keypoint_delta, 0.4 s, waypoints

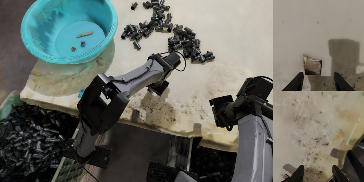R 317 573 114, 14 97 20, 21 17 -96, 50. L 87 673 247, 3 100 4, 80 0 -60, 55. Camera 700, 0 94 33, 100 0 0

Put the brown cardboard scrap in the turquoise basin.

R500500500499499504501500496 L496495505501500495495499502
